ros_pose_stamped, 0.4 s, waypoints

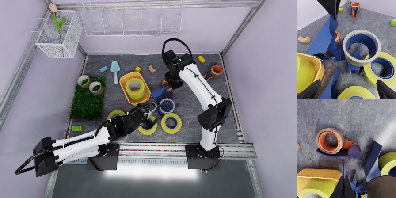R 365 -114 173, 12 0 -99, -89 -44 -10, 3. L 203 3 166, 60 -60 -54, -74 -67 -8, 91. Camera 0 0 851, 38 3 -93, 2 -100 -3
right_pose: {position: {x: 0.3645, y: -0.1144, z: 0.1730}, orientation: {x: -0.847, y: 0.529, z: -0.049, w: 0.030}}
right_gripper: {position: 0.0027}
left_pose: {position: {x: 0.2032, y: 0.0035, z: 0.1662}, orientation: {x: 0.793, y: -0.374, z: 0.453, w: 0.163}}
left_gripper: {position: 0.0907}

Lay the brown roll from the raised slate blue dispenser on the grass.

right_pose: {position: {x: 0.3712, y: -0.1103, z: 0.1794}, orientation: {x: -0.825, y: 0.560, z: -0.068, w: 0.038}}
right_gripper: {position: 0.0000}
left_pose: {position: {x: 0.2067, y: -0.0154, z: 0.1737}, orientation: {x: 0.781, y: -0.369, z: 0.474, w: 0.170}}
left_gripper: {position: 0.0915}
